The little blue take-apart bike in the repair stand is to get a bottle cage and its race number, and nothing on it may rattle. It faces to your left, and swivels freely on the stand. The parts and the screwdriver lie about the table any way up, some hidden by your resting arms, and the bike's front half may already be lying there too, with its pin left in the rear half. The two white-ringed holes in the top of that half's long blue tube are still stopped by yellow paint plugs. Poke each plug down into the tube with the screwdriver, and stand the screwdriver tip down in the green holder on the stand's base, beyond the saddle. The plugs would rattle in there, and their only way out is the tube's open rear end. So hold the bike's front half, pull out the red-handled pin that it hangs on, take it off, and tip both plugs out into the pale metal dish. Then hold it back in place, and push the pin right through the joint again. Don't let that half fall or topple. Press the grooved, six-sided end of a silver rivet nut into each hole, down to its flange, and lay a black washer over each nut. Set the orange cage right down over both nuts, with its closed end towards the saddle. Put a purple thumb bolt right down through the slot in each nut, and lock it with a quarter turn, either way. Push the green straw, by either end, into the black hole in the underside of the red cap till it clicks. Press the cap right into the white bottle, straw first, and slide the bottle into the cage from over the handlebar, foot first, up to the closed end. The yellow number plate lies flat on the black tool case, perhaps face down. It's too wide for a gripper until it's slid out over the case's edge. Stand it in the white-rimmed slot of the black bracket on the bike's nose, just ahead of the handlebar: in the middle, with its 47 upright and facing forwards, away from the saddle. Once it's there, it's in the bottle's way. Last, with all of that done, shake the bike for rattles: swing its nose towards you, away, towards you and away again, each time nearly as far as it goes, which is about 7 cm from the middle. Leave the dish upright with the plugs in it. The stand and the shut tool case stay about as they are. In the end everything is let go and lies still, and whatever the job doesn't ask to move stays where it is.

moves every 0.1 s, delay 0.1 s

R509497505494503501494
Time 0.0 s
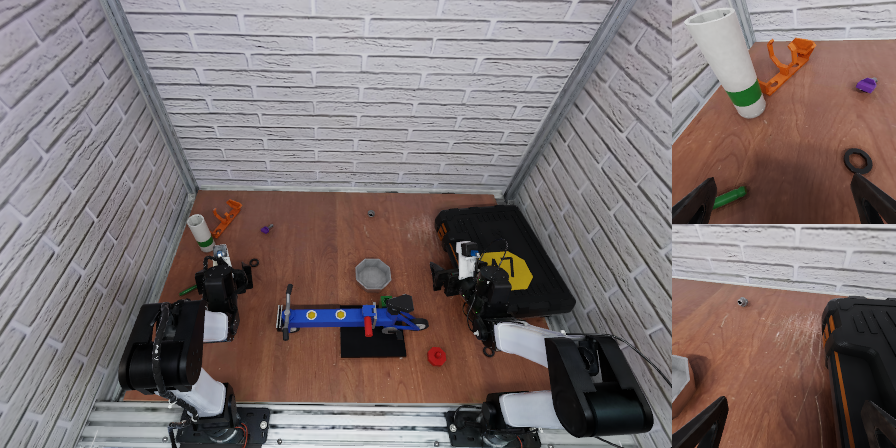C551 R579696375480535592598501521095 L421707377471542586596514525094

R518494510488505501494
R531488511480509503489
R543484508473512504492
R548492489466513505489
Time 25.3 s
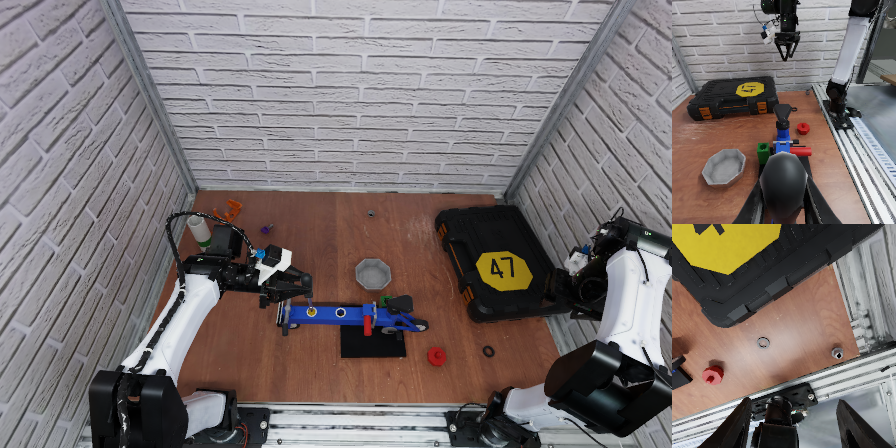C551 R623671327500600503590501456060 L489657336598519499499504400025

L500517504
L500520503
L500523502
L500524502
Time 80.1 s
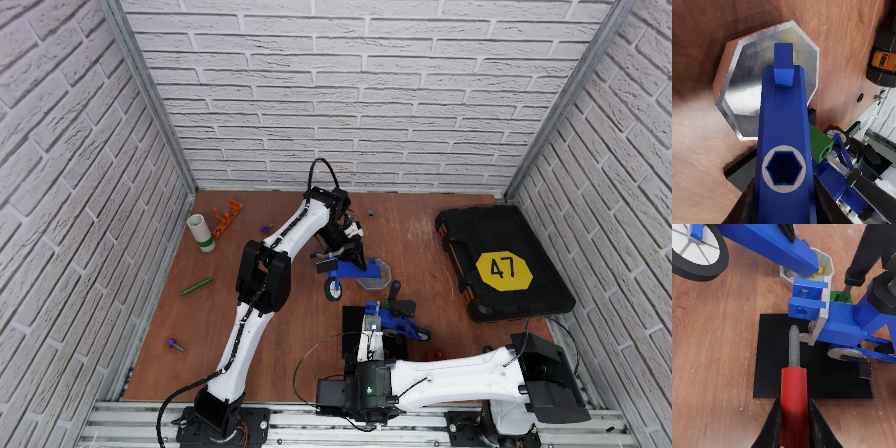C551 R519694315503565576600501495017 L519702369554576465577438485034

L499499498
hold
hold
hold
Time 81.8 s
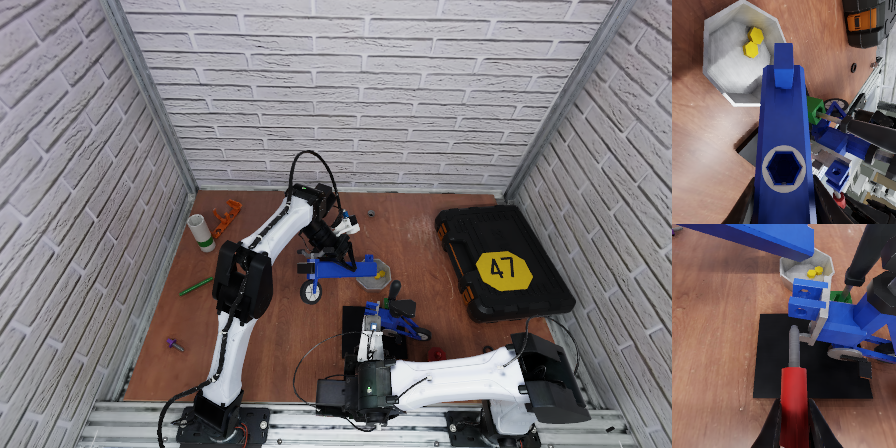C551 R519694315503565576600501495017 L510693365559575469560434454034

L487487495527521483490
L488486495528521482490
L488486494529521482490
L487489493529521483490
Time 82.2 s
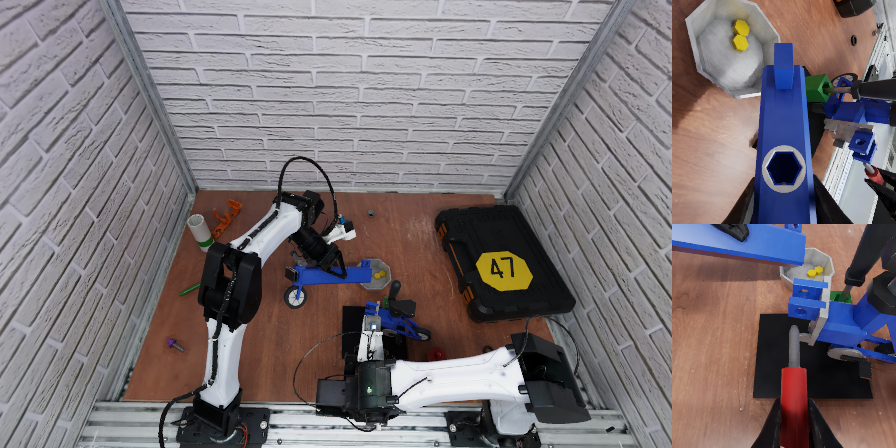C551 R519694315503565576600501495017 L505695361562573471542439433034

L487491492529521483490
L488492491529521483490
L488493490529520484490
L489494489530520484490
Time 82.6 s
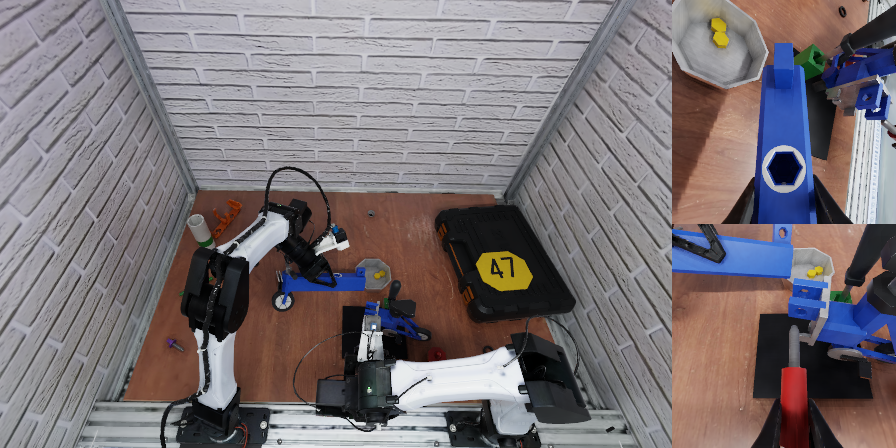C551 R519694315503565576600501495017 L499697356564572474521450416034

L489494488530520484490
L490495488530520484490
L490496488530520485490
L490497486531520485490
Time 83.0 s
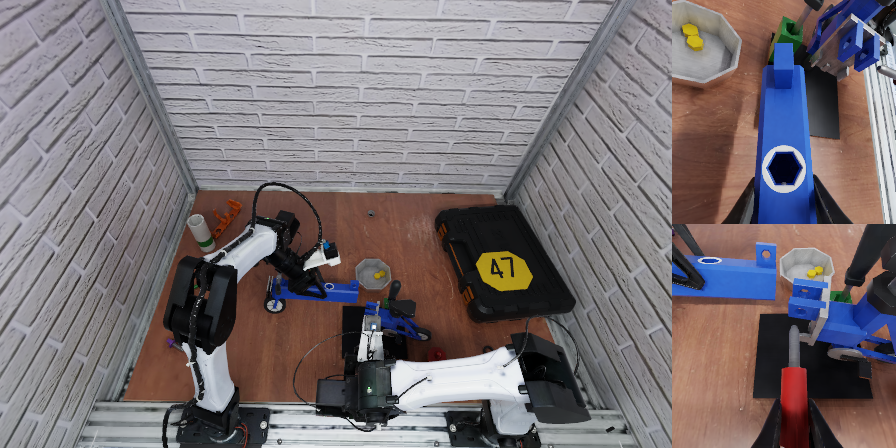C551 R519694315503565576600501495017 L494699350567571477501468405034

L492498486530519485490
L496495491524514487490
L504494495520511489490
L510493497517509490490
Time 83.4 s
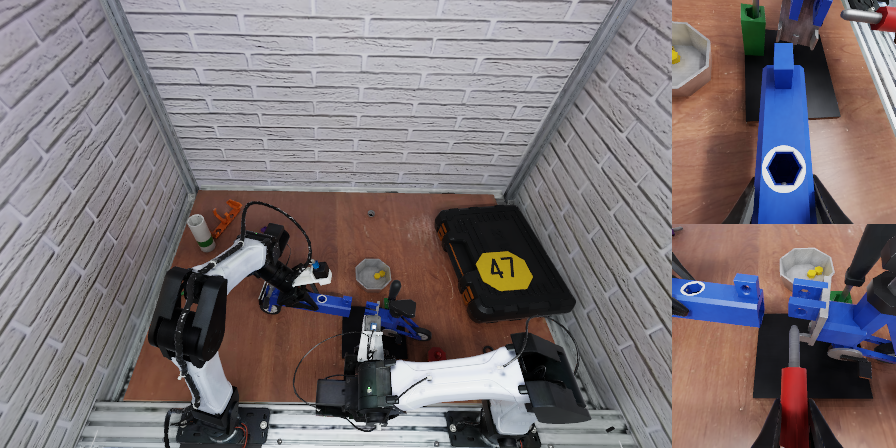C551 R519694315503565576600501495017 L491701345569570479486485402034

L513494495515507491490
L512492497512505492490
L512491499509504493490
L512490501508502493490
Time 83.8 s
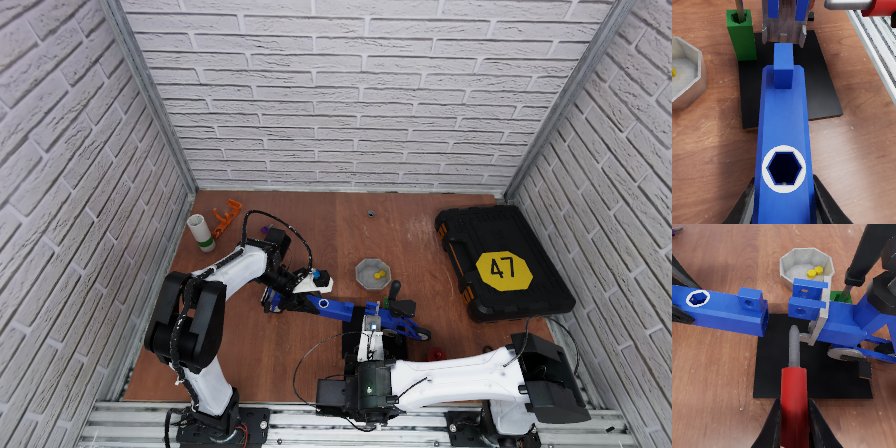C551 R519694315503565576600501495017 L493703344570569481480494402034

L513491500507502493490
L514492499506501494490
L514491499505501494490
L511491500504500494490
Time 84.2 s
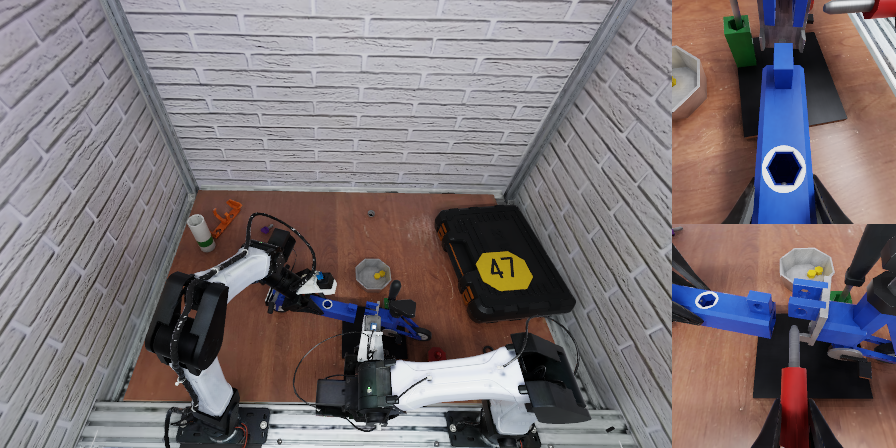C551 R519694315503565576600501495017 L496703343570569482478496402034

L508490501504500494490
L505490501504500495490
L505490500504500495490
L505490500504500495490
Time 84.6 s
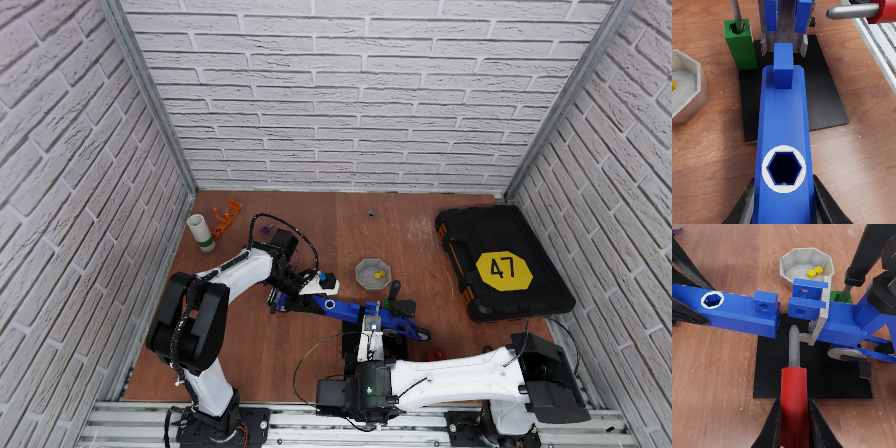C551 R519694315503565576600501495017 L496703344570569482479496402034

L505490500504500495490
L505491500504501495490
L504494501502501496490
L502497500
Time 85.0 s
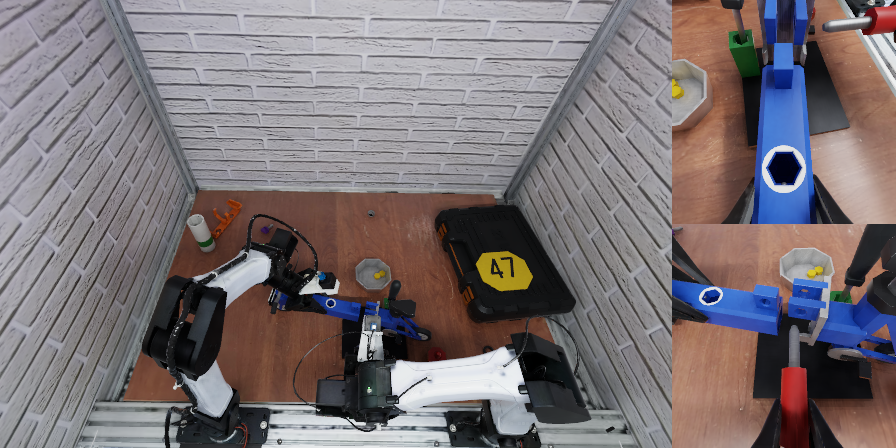C551 R519694315503565576600501495017 L497701344573567484479500402034

hold
hold
hold
hold
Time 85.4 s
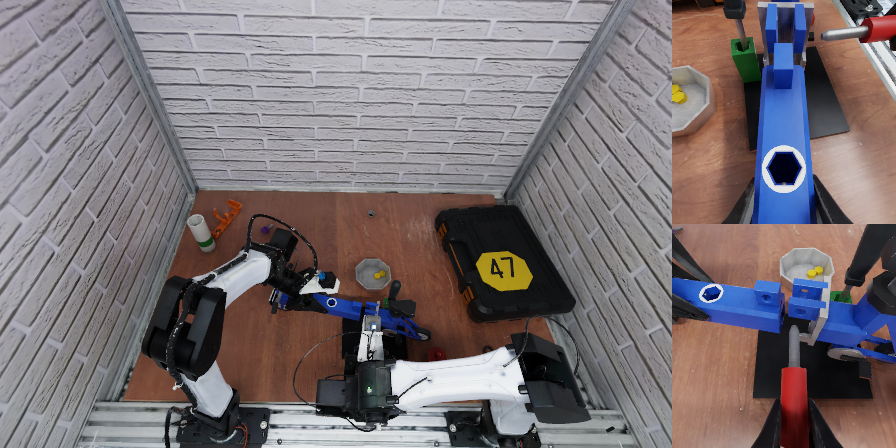C551 R519694315503565576600501495017 L498700344573566484479500402034

L501501499
L503502499
L505502498
L506501498
L504501499
hold
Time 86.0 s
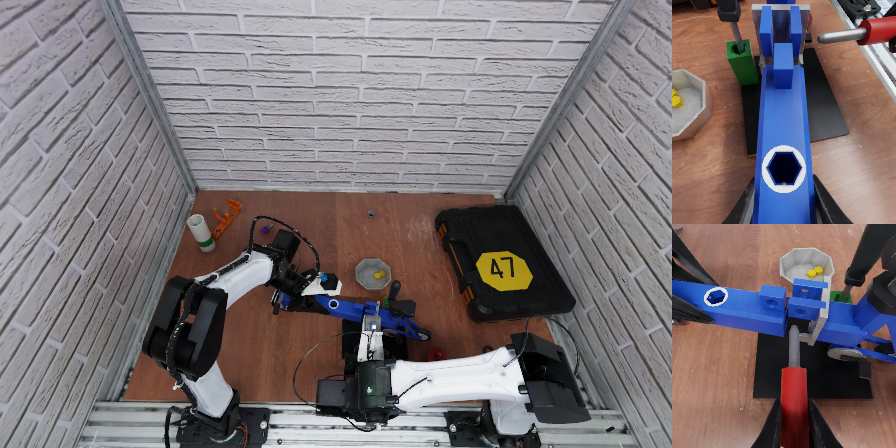C551 R519694315503565576600501495017 L499701343573566483477500403034

hold
hold
hold
hold
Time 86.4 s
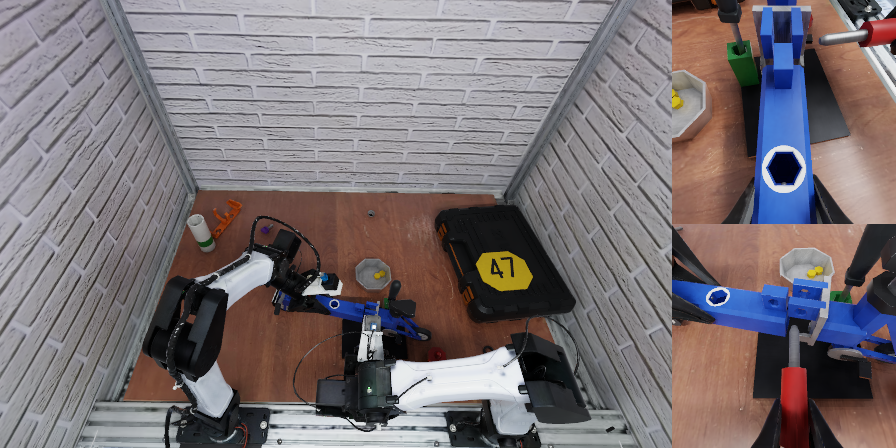C551 R519694315503565576600501495017 L500701343573566483478500403034

L501500500
L503500500
L504500499
L504500500
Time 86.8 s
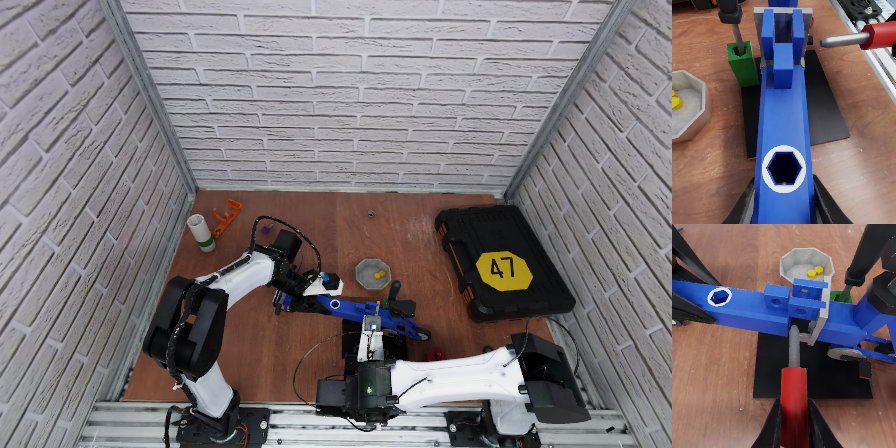C551 R519694315503565576600501495017 L500701342573566483478500402034

L502500501
hold
hold
hold
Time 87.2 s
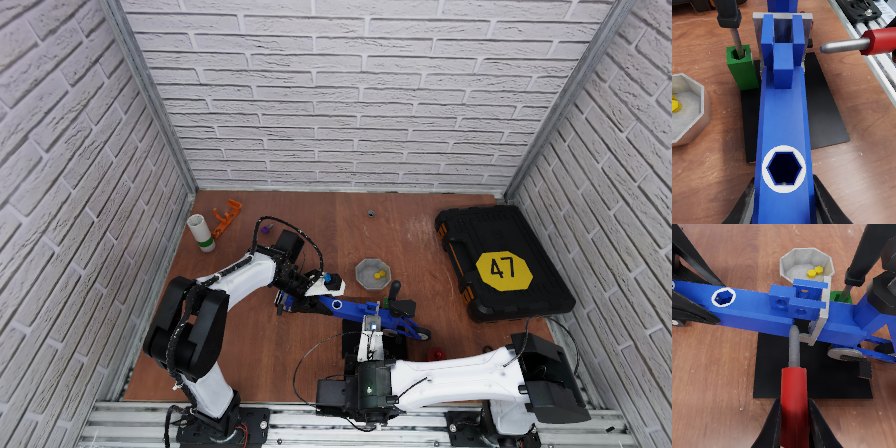C551 R519694315503565576600501495017 L501701342574566483478500402034

R500500501500502500490 L502500500
R499500503500505500490 L505500499
R499500503500504500490 L505500499
R497500504500507501490 L505500500
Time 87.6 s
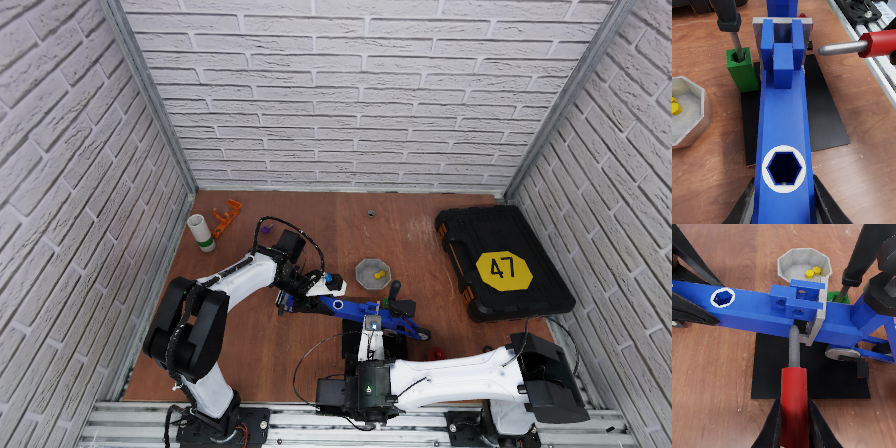C551 R519694316505565576600500493017 L503700342574565483478500403034

R497500504500508501490 L505500500
R497500503500508501490 L504501500
R498500503501509501490 L506500500
R499500503501510501490 L506500500
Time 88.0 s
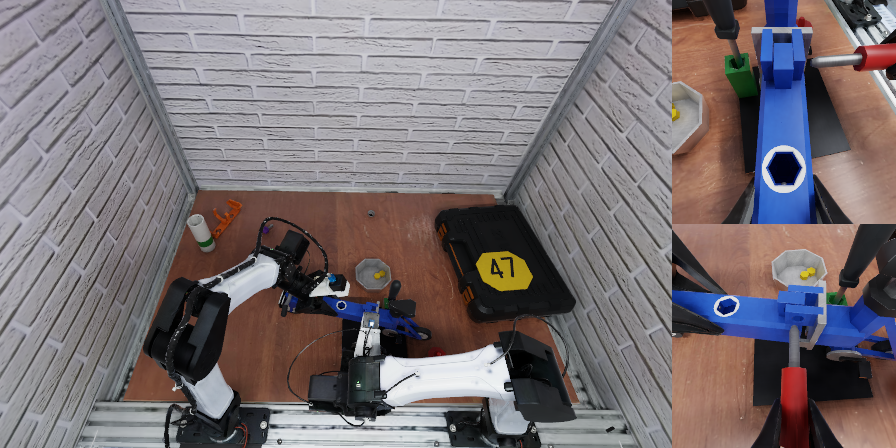C551 R519694317510565575599500487017 L504700341574565483478500403034

R498500503500508501490 L505500500
R500500502500506500490 L503500501
R501500501500504500490
hold
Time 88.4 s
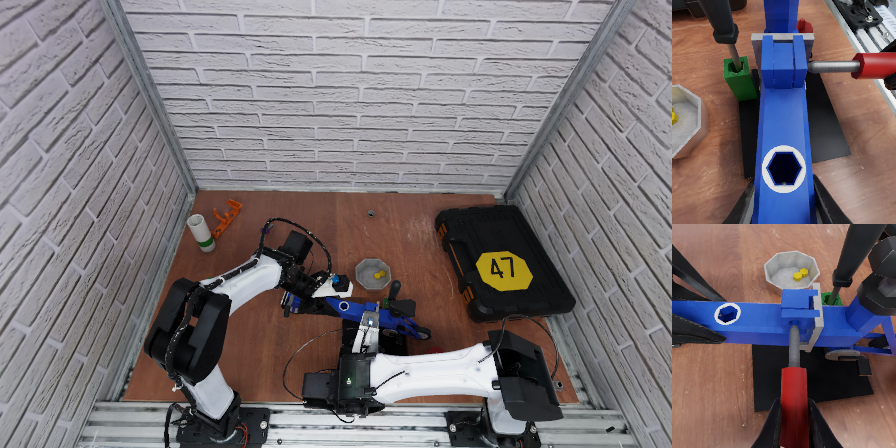C551 R519693318514565575598501481017 L506700341573566483478499402034

hold
hold
hold
hold
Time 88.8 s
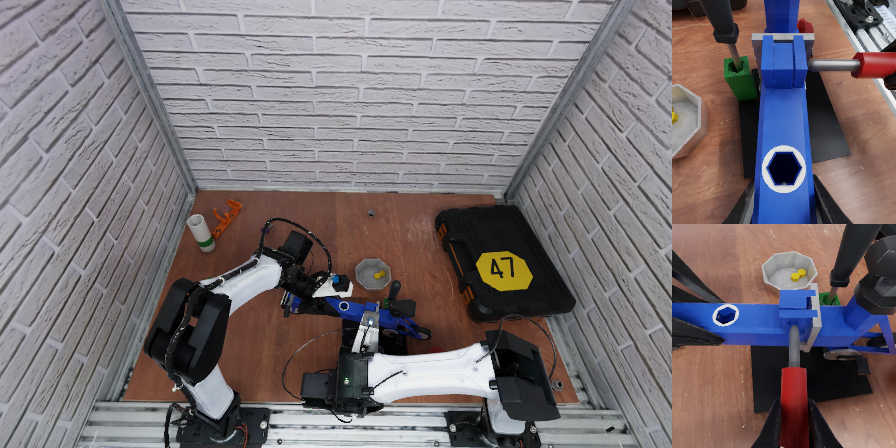C551 R518694318515565575598501479017 L506700341573566483478499402034

hold
hold
hold
R499501499
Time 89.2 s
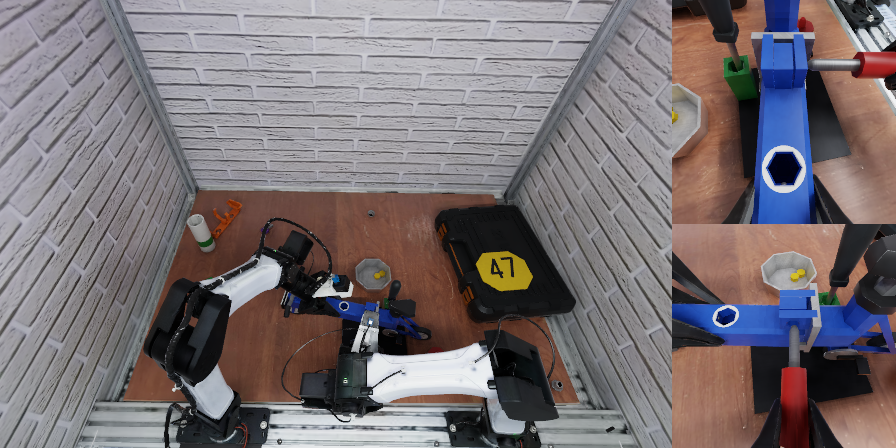C551 R518693318516565575598501479017 L506700341573566483478499402034

R498501498
R498500498
R499500498
hold
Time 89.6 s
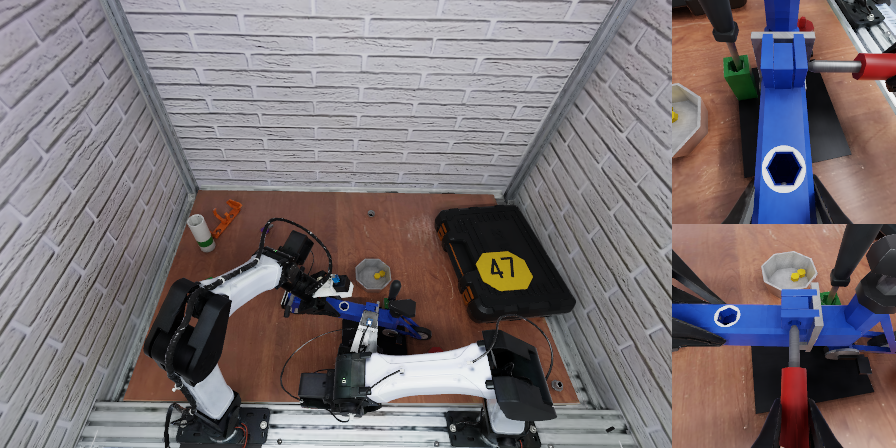C551 R518694318516564575598501479017 L506700341573566483478499402034

R500500498
R500500498
R500501498
hold
R500501500
R500500502
R501500504
R501500505
R501500507
R501500508
R501500508
R501500508
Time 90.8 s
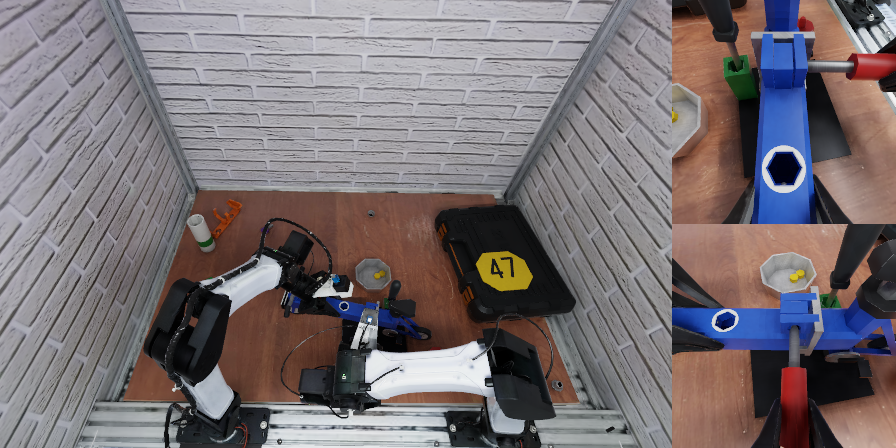C551 R518694319517565574598501478017 L506700341573566483478499402034

R501500506
R501500504
R501500503
R501500503
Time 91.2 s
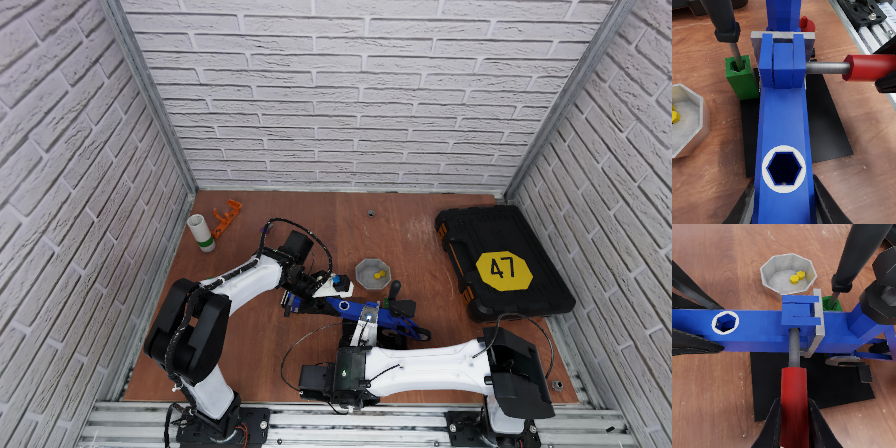C551 R518694320517565574598500478017 L506700341573566484478500402034

R501500503
R501500503
R501500503
R501499503
R500500502
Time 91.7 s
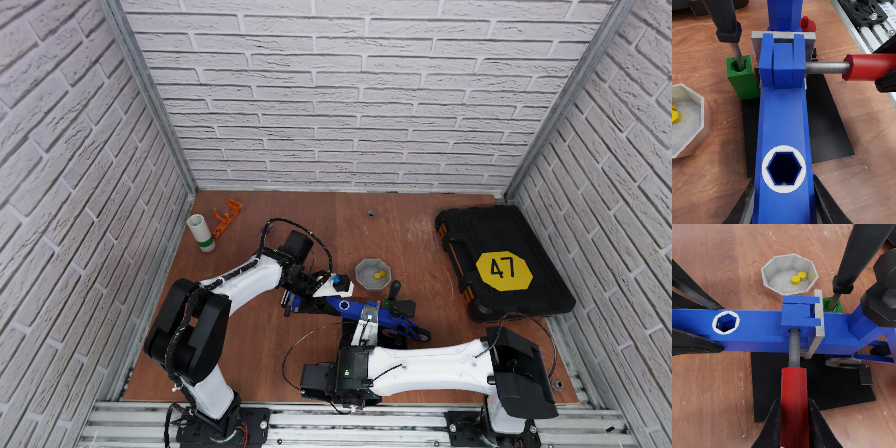C551 R518694321516565575598500479017 L506700342573566484478501402034

hold
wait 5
R500500501
R501500503
R502500504 L500499500
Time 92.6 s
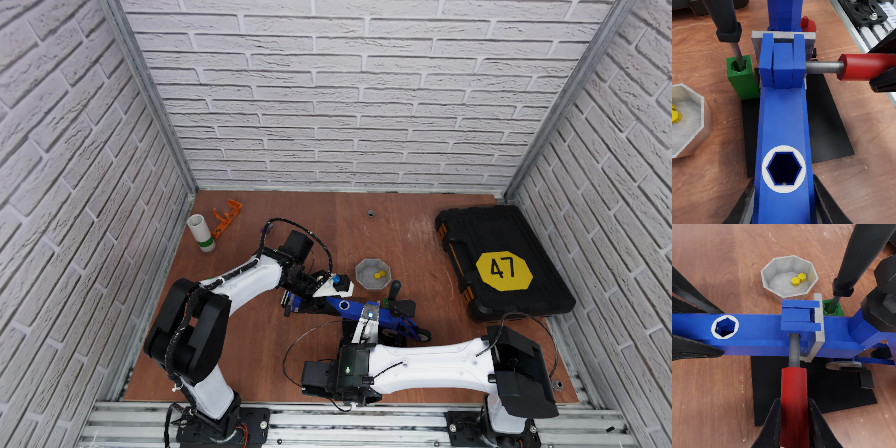C551 R519694322516565575598501479017 L506700342573567484479500402034

R502500506 L500499500500501499490
R501500506 L500500500
R501500504
L502501500
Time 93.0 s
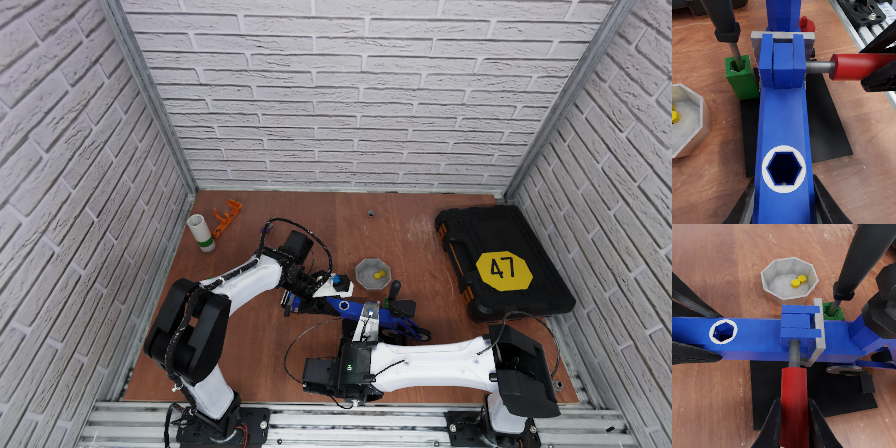C551 R519694323516564575598501479017 L506700341573567484478500402034

L502502500
L501503501
L501503501
L501503501
L501502500
hold
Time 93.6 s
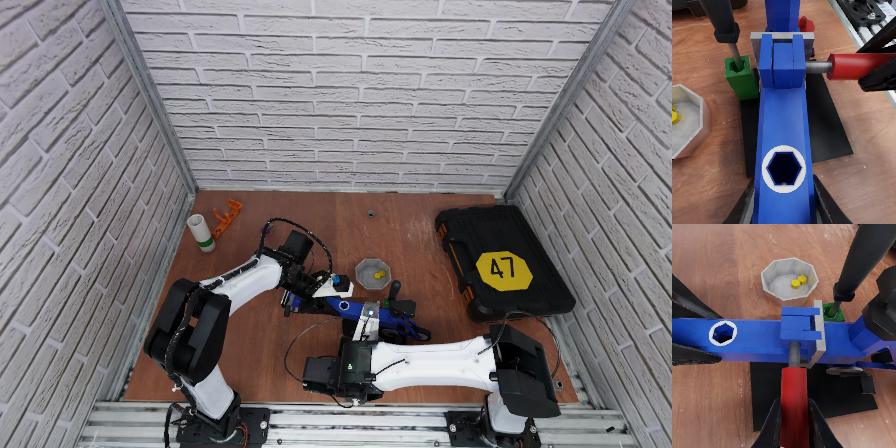C551 R519694323516564575598501479017 L506700341573566484478501402034

L501501500
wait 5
R501500503
R501500506501499500490
R501500506
R501500507
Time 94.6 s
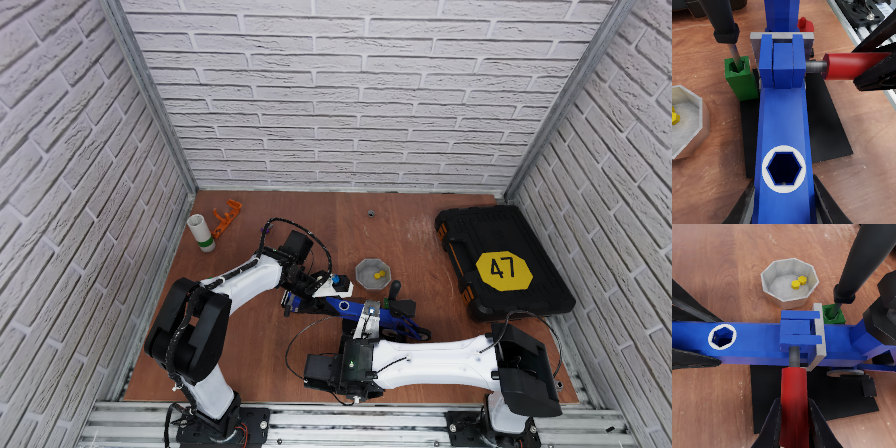C551 R519694324515565575598501479017 L506700341573566483477500403034

R501501508
R501501507
R501500507501500500490
R501501508
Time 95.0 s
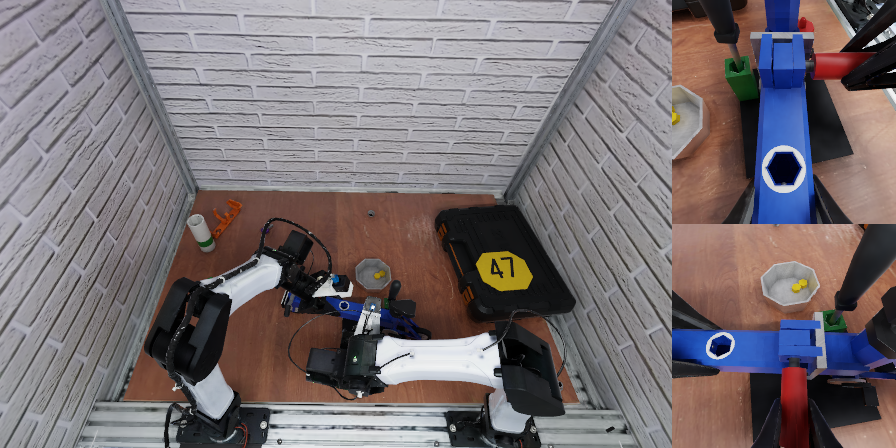C551 R520694326515565575598502479017 L506700341573566483478500403034

R501501506
R500501504
hold
hold
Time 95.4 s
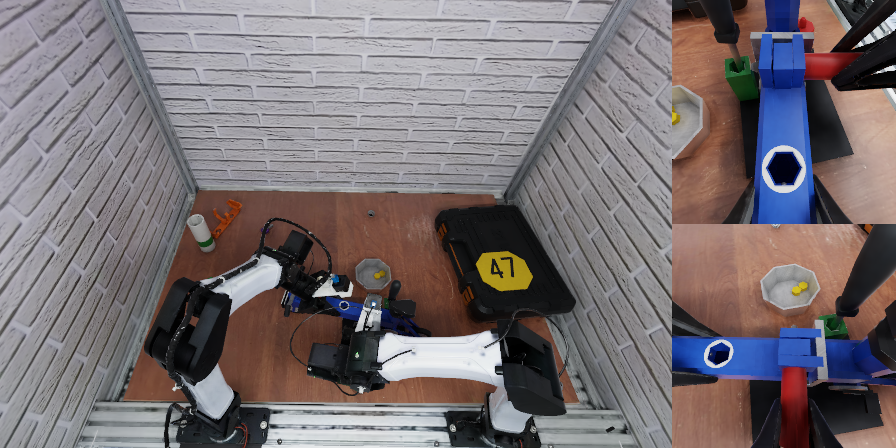C551 R520694328515564575598502479017 L506700341573566483478500403034

hold
R500501501501500500516 L500501500499500500521
R500501501501500500516 L500501500500500500521
R500501501501500500514 L500501500500500500519
L498504501
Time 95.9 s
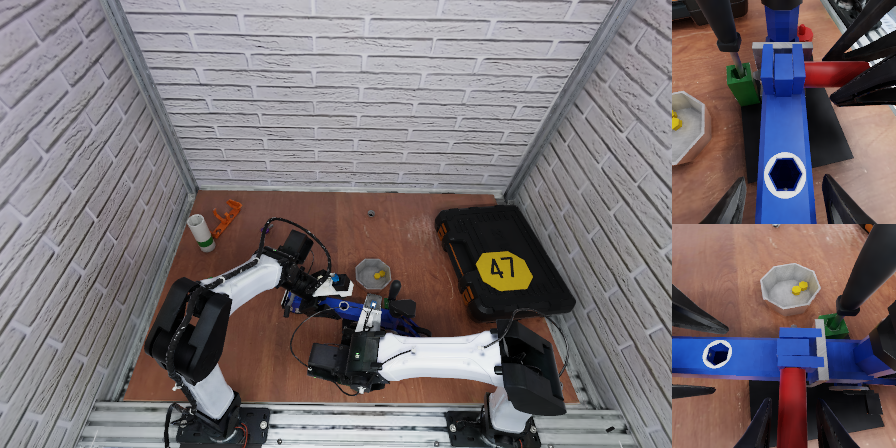C551 R520694328514564575598502479032 L507699341575564483477501403053

L496505501500499504500
L496505501500499504500
R499492492 L488498503500499504500
R497485484 L480490505500499504500
R496479477 L475483506500499503500
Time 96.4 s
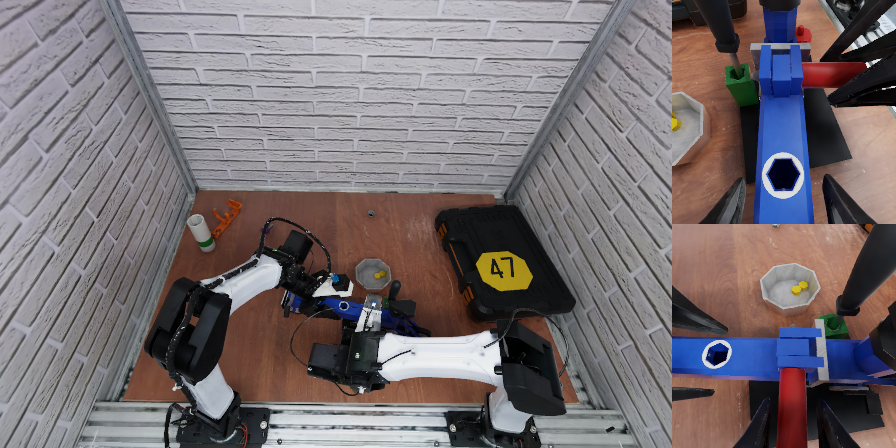C551 R521694327515564575598501479032 L505699341575564482477499403054

R494475473 L472478507
R498483480 L481483501
R503492489 L489487497
R505499496500502497500 L496491495
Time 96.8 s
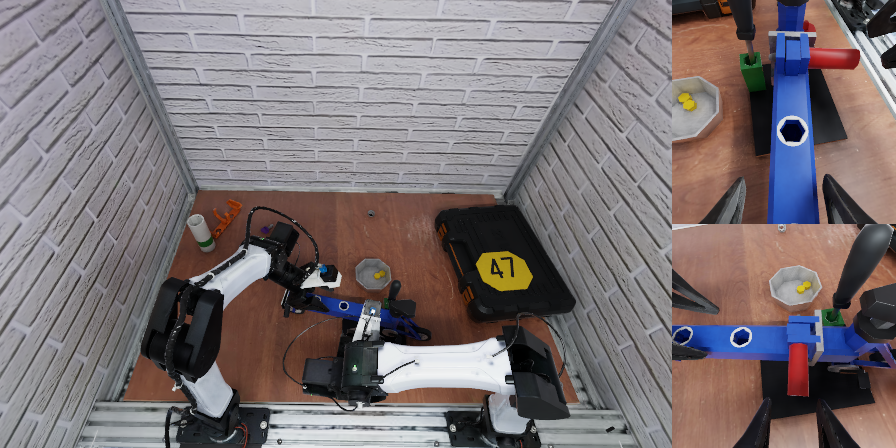C551 R518687321513564575598504480032 L498695344574565483479498402054

R502501497 L498491497
R500501498 L499491499
R499501498 L499490500503501500500
R499501498 L499491500503501500500
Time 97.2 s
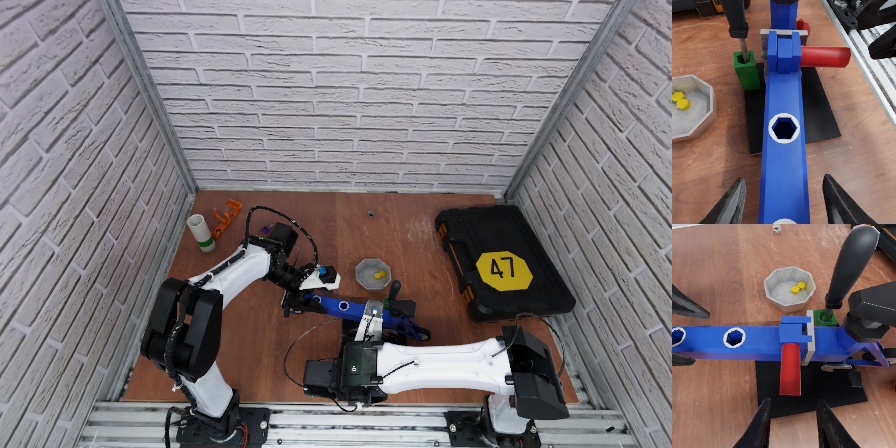C551 R519687321515564575598502479032 L498695343573565482478498403054

R499500498 L500494500
R499499498
R499499499
L499502501
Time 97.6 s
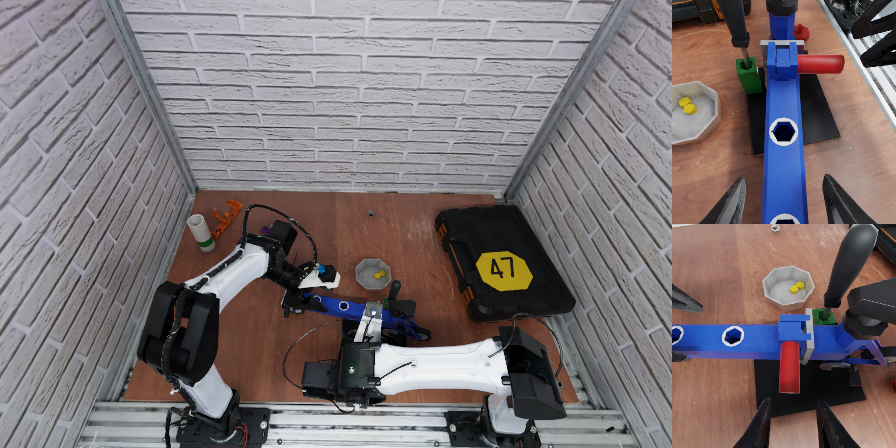C551 R519687320515564575598502479032 L498693343574565483477500403054

L499502501
hold
L501495512504499500500
L503488524508498500500
R498492511 L505478542515496499500
